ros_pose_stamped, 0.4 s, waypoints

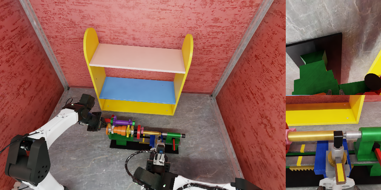R 217 -119 148, 92 -8 -38, -8 -100 1, 34. L 355 176 128, 20 -44 -87, 96 -7 25, 9. Camera -60 -33 882, 66 0 -75, 4 -100 3
right_pose: {position: {x: 0.2166, y: -0.1188, z: 0.1481}, orientation: {x: 0.831, y: -0.029, z: 0.556, w: 0.026}}
right_gripper: {position: 0.0343}
left_pose: {position: {x: 0.3549, y: 0.1762, z: 0.1280}, orientation: {x: 0.727, y: 0.639, z: -0.074, w: 0.240}}
left_gripper: {position: 0.0095}

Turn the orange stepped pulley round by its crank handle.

right_pose: {position: {x: 0.2165, y: -0.1190, z: 0.1483}, orientation: {x: 0.830, y: -0.030, z: 0.556, w: 0.026}}
right_gripper: {position: 0.0341}
left_pose: {position: {x: 0.3579, y: 0.1757, z: 0.1402}, orientation: {x: 0.726, y: 0.642, z: -0.081, w: 0.233}}
left_gripper: {position: 0.0000}
